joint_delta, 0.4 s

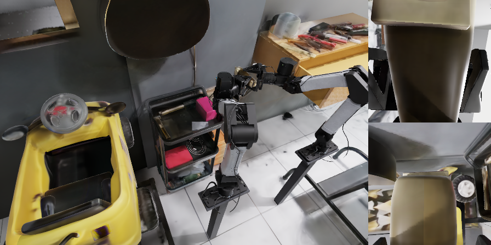R joints 20 85 48 34 -37 90, 378 -28 283, 55 83 -4, -5 -1 -100, 75. L joints -22 88 51 35 56 -90, 330 -14 292, 21 -98 -2, 3 -1 100, 39. Camera -314 601 912, 62 -28 -73, -41 -91 0

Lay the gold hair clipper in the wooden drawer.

R501512516508501500501 L500500500500500500461
